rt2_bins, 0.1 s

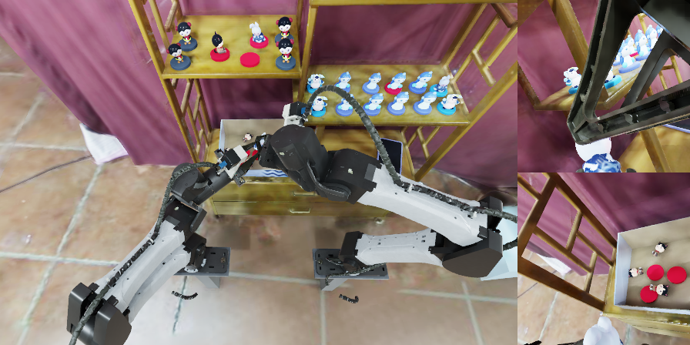R 204 17 328, 77 46 -44, 19 -83 -53, 41. L 204 44 298, 60 -78 17, -70 -61 -38, 23. Camera -196 17 839, 52 3 -85, 2 -100 -2

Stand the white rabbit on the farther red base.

0 130 129 127 128 128 128 139 128 128 128 128 128 128 201
